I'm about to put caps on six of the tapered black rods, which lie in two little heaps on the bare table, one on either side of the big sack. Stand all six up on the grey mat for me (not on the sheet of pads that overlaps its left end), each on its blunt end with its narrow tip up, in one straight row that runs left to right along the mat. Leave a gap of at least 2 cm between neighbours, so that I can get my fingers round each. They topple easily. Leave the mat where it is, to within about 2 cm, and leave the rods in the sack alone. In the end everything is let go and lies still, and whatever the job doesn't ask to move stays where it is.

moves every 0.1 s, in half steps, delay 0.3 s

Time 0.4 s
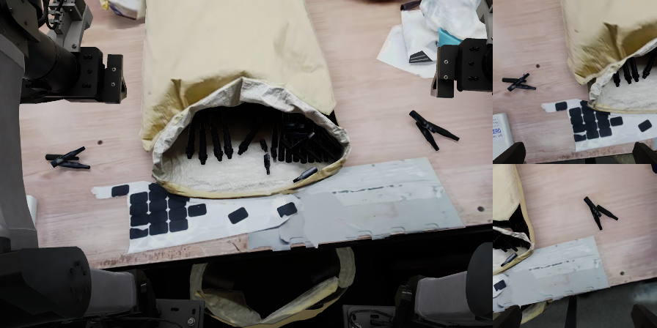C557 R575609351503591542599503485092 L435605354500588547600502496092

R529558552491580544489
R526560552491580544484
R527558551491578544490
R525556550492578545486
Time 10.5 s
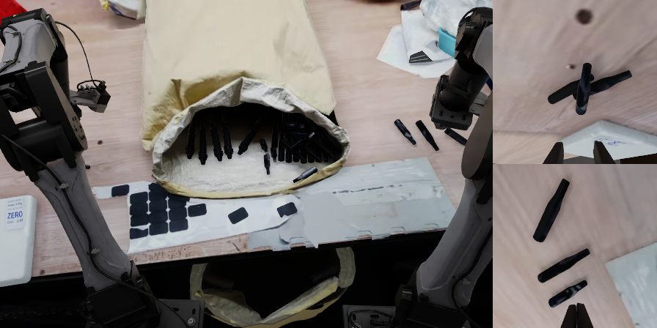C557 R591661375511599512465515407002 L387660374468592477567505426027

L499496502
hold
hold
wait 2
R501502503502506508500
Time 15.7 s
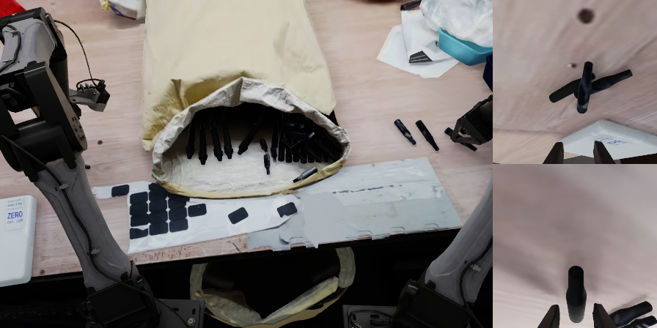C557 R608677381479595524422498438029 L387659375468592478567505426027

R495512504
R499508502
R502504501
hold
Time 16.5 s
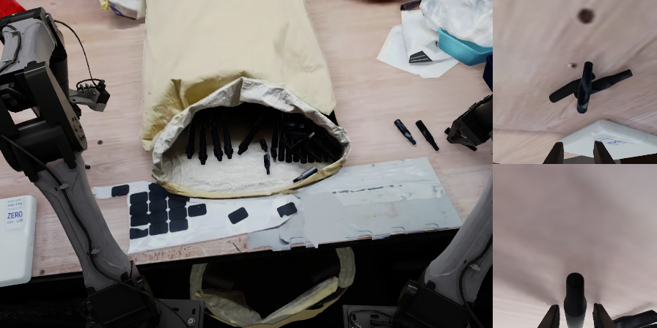C557 R607679382479595525423500437029 L387659375468592478567505426027

R501500498499500502477 L495500492485508505500
R501500498499500502489 L498510496482510505500
R501500498500500500493 L498522499480512506500
R501500498500500500493 L505538496479510503500
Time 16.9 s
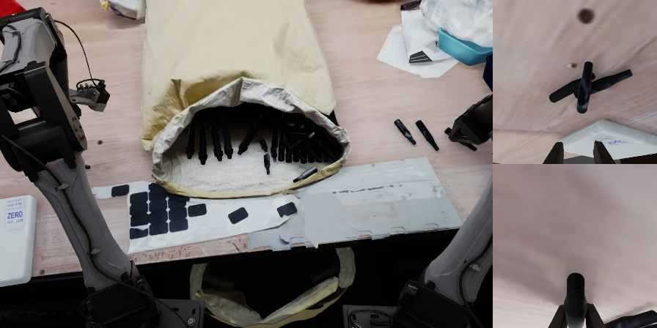C557 R607679382479595525423500437015 L387659375468592478567505426027

R501500498499500502493 L512548493479508499500
R497492493496500502490 L508546491479506499500
R495484490 L505542489481506500500
R497466486494498501490 L503542488481504500500
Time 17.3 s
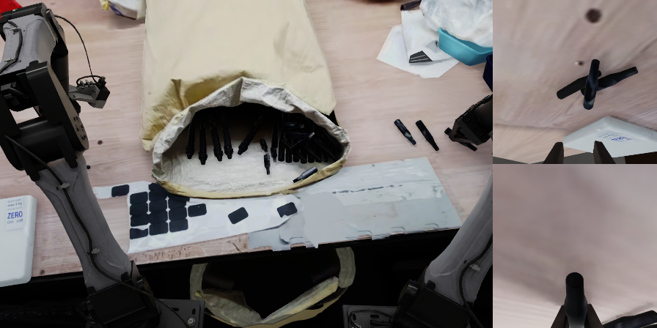C557 R607679382479595525423500437014 L387658376465591479565507424027

R498448484493498500490 L503540488481504500500
R510438488494488472490 L503540488481504500500
R525434495501476443490 L503540488481504500500
R513430487500466426490 L503534488484504499500
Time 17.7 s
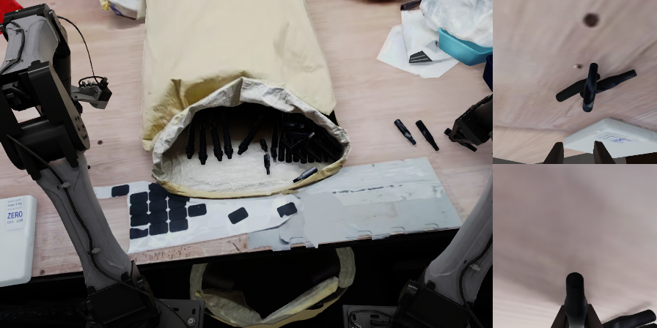C557 R607679381478595523423498437014 L387658377465591479564507424027

R502418482501458417490 L502518489488504500500
R495414482503456414490 L499504490493502500500
R494418480502456411490 L501500491
R489428476501456413490 L503500492
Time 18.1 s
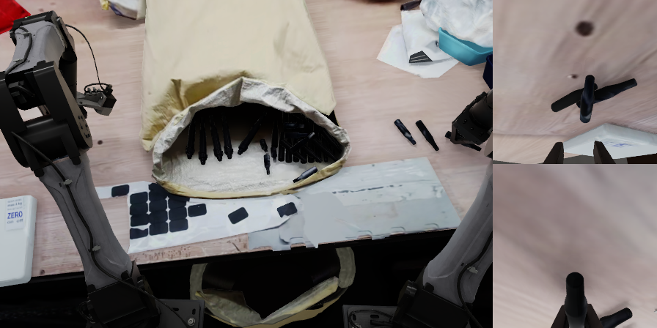C557 R605676377494599516431507428014 L388663376465590474563502422027

R485430476503458414490 L502500494
R483432475503458414490 L502502497
R480430475505458415490
R478430474506460416490
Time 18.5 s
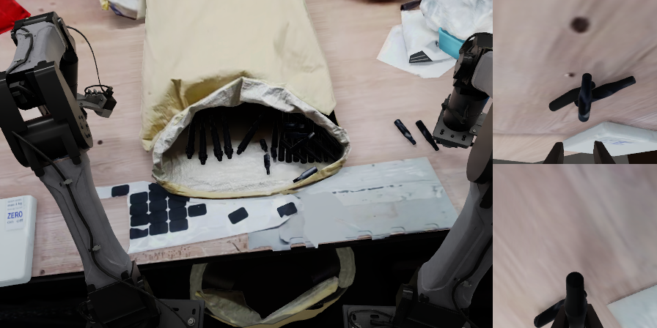C557 R597670371524596513458522412014 L387663375464589473563501422027

R476432475508460417490
R473434475510462418490
R469434475511462419490
R465434477513462420490
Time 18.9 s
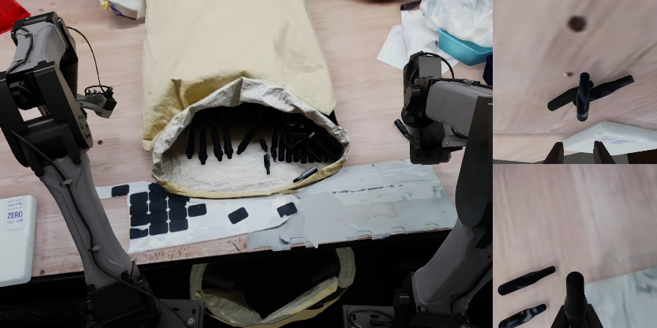C557 R587668362551584518492526404014 L388663375465589472562501422027

R462436478515462424490
R460442481517464430490
R459448486517468437490
R462456492517472447490
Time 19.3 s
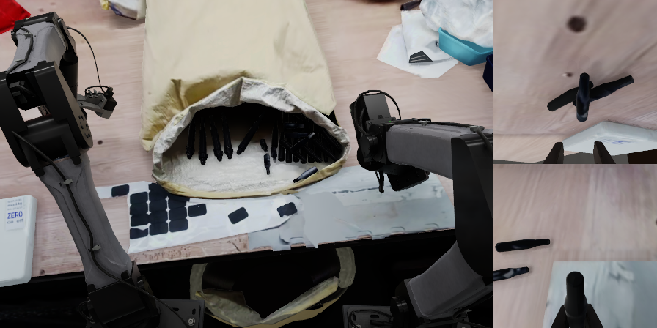C557 R577667355569565532527518405014 L388663375465589472562500422027

R466464494518476454490
R473476494512482463490
R478484493509486468490
R488490492505490477490
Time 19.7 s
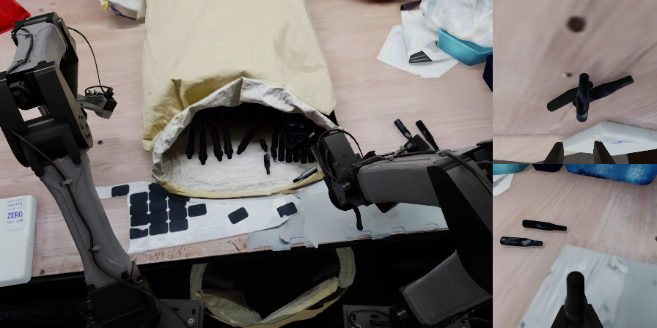C557 R568666351574546549552507415013 L388663375465589472562500422027

R497494491504494483490
R502488494506498487490
R502482501508500491490
R503476502510500492490
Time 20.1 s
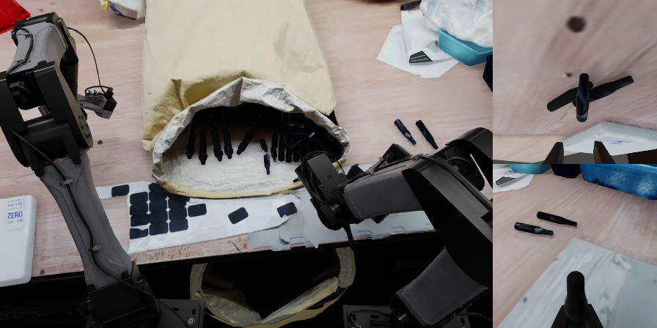C557 R564669349574539556561498421013 L388663375465589472562500422027

R505476503512500493490
R505476503512502493490
R504474505512502493490
R501476506512502493490
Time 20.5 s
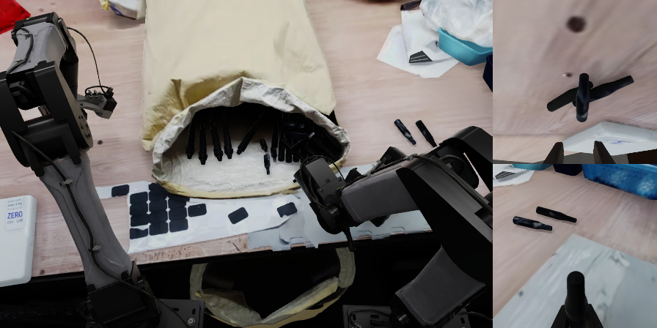C557 R564670348573539556562496422013 L388663375465589472562500422027

R501480506509500497490
R500484504508500498490
R499490502
hold
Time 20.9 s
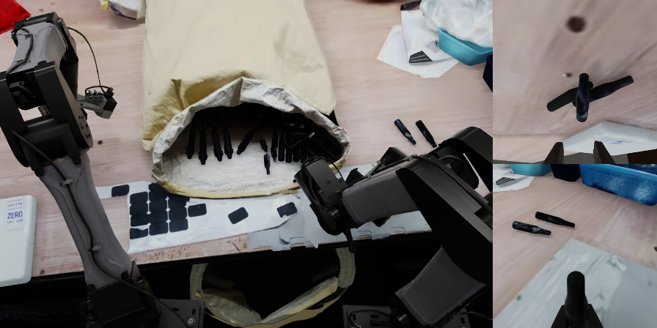C557 R564668348575535556561496421013 L388663375465589472562500422027

hold
hold
hold
hold
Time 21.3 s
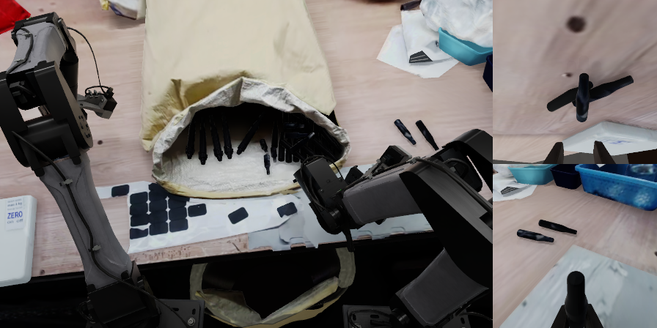C557 R564666348575532558562498421013 L388663375465589472562500422027

R500516500 L496520495
R499528502 L494534491
R499532502501500503490 L493540493
R498534503 L487530506506500502500
R496528502 L483520515511500502500
R497524505 L482514517511500502500
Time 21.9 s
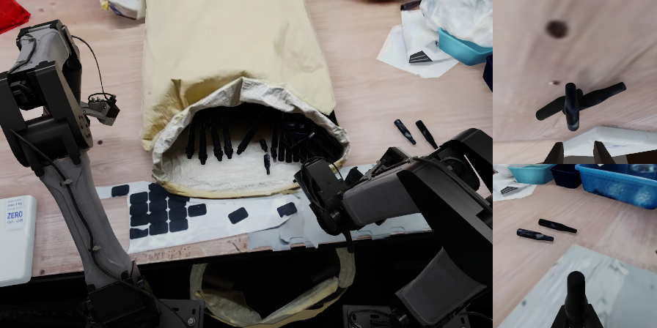C557 R564668348575532558562498421013 L389668372466589468562496422027

R498522503 L487518513508500503500
R499522502 L489520510506500502500
R500520500 L489520510506500502500
R500520500 L487518509506500502500
